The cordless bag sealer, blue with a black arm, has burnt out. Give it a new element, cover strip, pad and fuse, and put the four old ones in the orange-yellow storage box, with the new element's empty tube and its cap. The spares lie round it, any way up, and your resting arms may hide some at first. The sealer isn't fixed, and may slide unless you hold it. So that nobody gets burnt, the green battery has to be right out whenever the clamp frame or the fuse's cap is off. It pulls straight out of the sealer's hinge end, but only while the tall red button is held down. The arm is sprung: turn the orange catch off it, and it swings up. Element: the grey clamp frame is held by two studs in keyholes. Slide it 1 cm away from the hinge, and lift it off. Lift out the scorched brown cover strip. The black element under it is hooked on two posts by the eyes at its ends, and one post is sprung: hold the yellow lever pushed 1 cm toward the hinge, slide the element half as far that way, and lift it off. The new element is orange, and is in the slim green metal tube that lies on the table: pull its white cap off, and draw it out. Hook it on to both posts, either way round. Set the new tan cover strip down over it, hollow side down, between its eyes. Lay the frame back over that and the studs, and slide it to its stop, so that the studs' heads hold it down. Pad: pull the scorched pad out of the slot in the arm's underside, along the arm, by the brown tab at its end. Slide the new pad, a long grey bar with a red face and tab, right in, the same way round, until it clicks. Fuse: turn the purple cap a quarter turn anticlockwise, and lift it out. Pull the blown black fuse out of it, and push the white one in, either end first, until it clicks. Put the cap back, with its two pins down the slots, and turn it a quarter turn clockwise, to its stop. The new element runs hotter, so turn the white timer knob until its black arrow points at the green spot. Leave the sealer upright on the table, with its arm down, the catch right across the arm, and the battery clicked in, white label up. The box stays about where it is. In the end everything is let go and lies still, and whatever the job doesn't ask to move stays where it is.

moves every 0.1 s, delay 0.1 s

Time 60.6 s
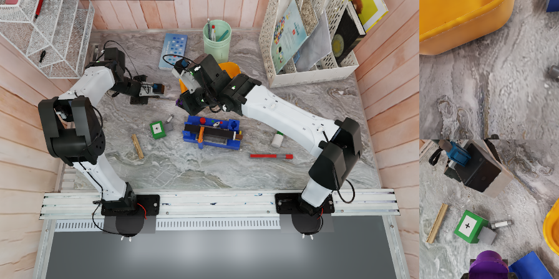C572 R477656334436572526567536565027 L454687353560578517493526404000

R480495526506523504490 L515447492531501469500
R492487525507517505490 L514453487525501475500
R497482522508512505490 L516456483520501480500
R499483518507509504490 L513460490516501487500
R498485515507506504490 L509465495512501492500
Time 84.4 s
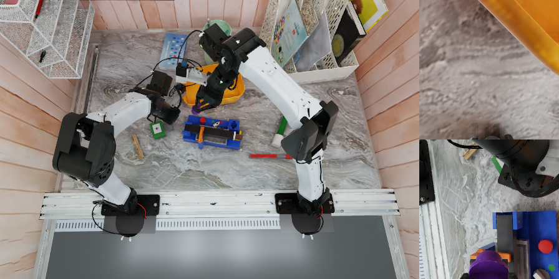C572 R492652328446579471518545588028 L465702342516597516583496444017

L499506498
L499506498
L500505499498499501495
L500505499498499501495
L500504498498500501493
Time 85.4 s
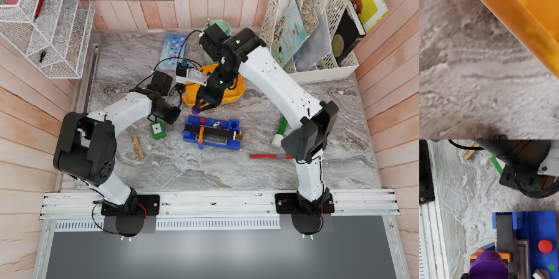C572 R492652328446579471518545588028 L466702342516597516584495446011

L499497496
L498497503498499501500
L496497510498497500500
L495497516499496500500
L494497519499495500500
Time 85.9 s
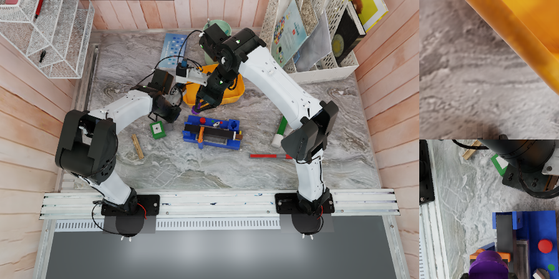C572 R492652328446579471518545588028 L466702344516598515584495446011

L491497520499494500500
L490497521499493500500
L491500514500495501500
L493503507500496501500
L494502501
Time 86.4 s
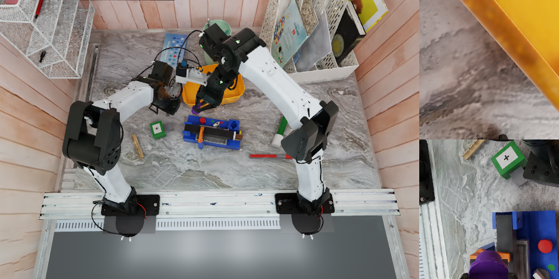C572 R492652328446579471518545588028 L465702351516597516587494451011

L494502501
L494502501499499501514
L494502501499499501510
L494502501499499501506
L493502500
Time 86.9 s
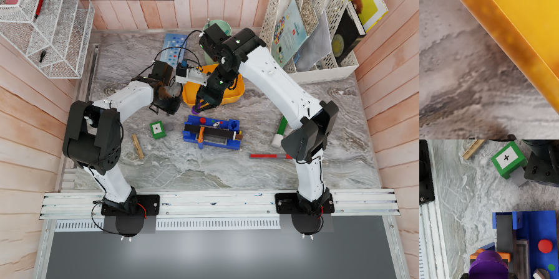C572 R492652328446579471518545588028 L466702351516597516587494452021

L493502500
L494502500
L494502499499499501506
L496502499499499501506
L497502498
L497502497
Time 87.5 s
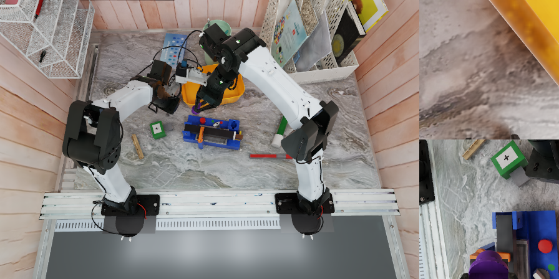C572 R492652328446579471518545588028 L465702352516597517588494452026

L498502497
L498502498
L498500498
L498498498
L495498493
L492498488
L493498488
L492498484
L493498483
L493498481
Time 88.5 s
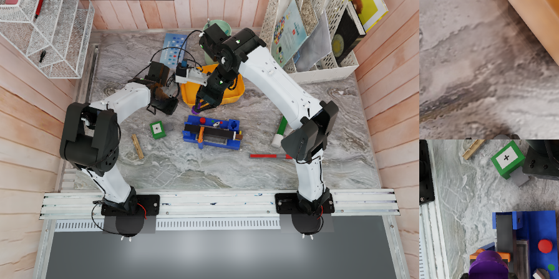C572 R492652328446579471518545588028 L462702351515597519589495454026

L495498483498502501500
L497498483498502501500
L497498482498503501500
L496498480497503501500
L495499480497503501500
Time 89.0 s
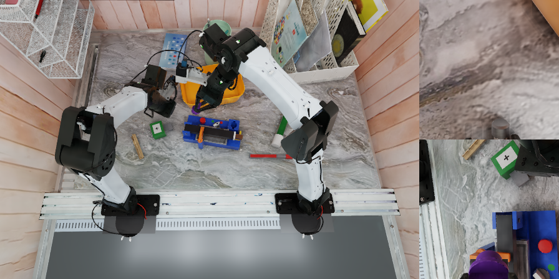C572 R492652328446579471518545588028 L460702348515597520589496454026

L497498482497503500500
L499499484497503500500
L500498486497503500500
L501498487497503500500
L501498487497503500500
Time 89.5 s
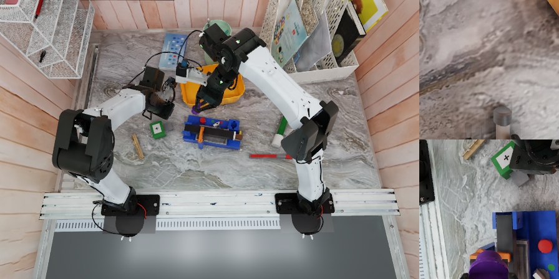C572 R492652328446579471518545588028 L459702347515597520589496454026

L501498487497502500500
L501498488497502500500
L502498491497502500500
L503498495
L503498499
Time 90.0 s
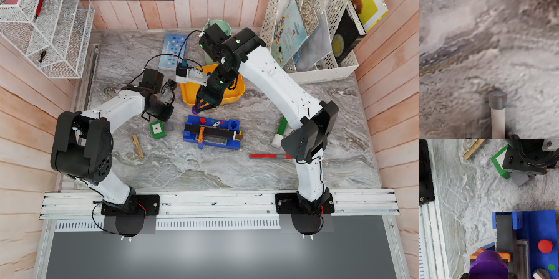C572 R492652328446579471518545588028 L458702344514598516588495453026

L503498501
L503498502
L503498503
L502498503
L502498503
L502498503
L502498503
L501498504
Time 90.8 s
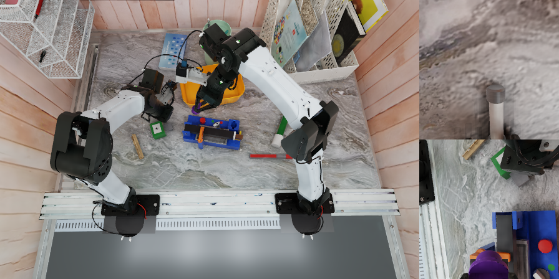C572 R492652328446579471518545588028 L458702343514598515588495453026

L502498504
L502498504
R503501497494503500490 L503501502502498499496
R506501494489507500490 L504503501502496499500
R505500494490506501490 L504503500502497499491
R501494496494505502490 L503504499502497499493
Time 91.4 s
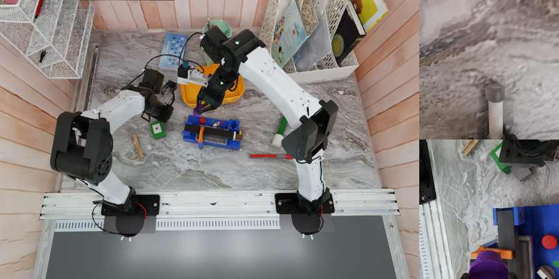C572 R494655327448579467524551583028 L459702343513598515589495454020

R497489497498502504490 L502504500
R496488497499501505490 L502504500
R497490498500500504490 L502504500
R497491498500500504490 L501504500
R497493498500499503490 L502503500501499500493
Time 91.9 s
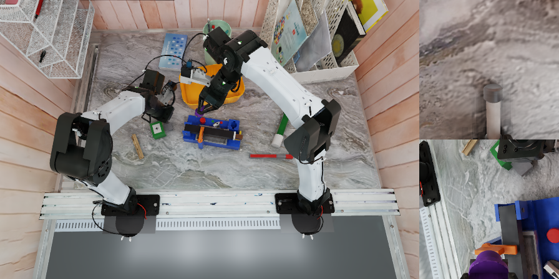C572 R494653327446577467525552581028 L459702343514598516589495455017

R498495499 L501503500500500500493
R499497500 L501504500500500500491
L500503500500500500493
L500503500500500500493
L500504500500500500495
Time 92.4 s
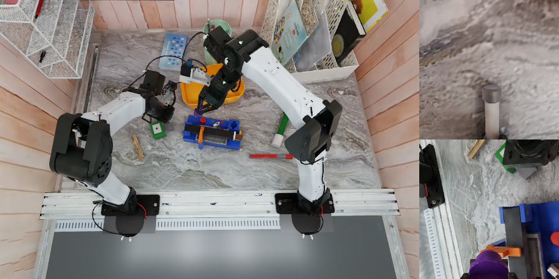C572 R493652327444576467524553581028 L459702343514598517589495455011

L500503500500500500495
L500495500
L500487500
R500502500 L500476500505500500490
R500502500 L502466502512501500490
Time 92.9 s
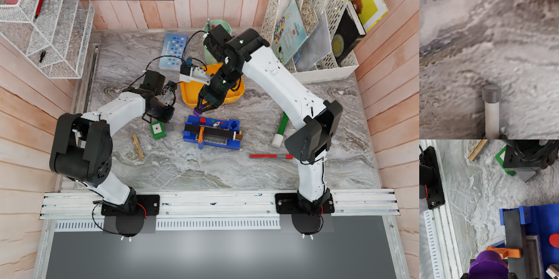C572 R493651327444576467523553582028 L459702342514598516589495455011

R500503500 L502457494519503500490
R500502500 L501452489525504500490
R501502500 L501451486529504501490
R500502500 L501452487531504501490
R500502500 L500452490532504501490
